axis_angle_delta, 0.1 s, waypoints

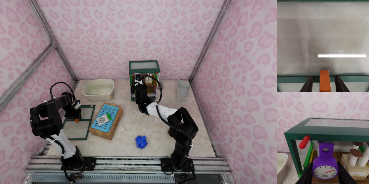R 473 -55 273, 99 9 -3, 10 -99 4, 41. L 307 410 20, 3 -1 -100, 2 -100 1, 39. Camera -145 -62 880, 64 0 -77, 1 -100 0

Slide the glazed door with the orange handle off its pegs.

right position: 0.9 -0.2 -0.2; rotation: -0.42 0.75 0.51 0.7; gripper: 0.0
left position: 0.0 -0.1 -0.1; rotation: 0.61 -0.43 -0.66 0.4; gripper: 4.0
